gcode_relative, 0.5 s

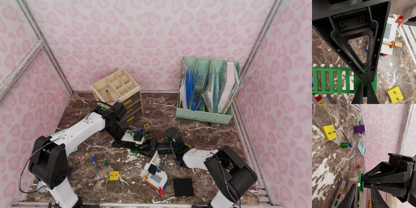R 241 32 151, 4 97 -23, 11 23 97, 28. L 253 67 150, -24 -53 -82, -94 32 7, 9. Camera -103 -57 912, 63 2 -77, 1 -100 -1

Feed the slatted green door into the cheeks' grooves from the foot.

T1 G91 G1 X-0.2 Y0.1 Z0.4 A-0.1 B0.1 C-0.1 S28.6
T2 G91 G1 X0.0 Y0.2 Z1.9 A-0.2 B-0.3 C0.1 S0.0
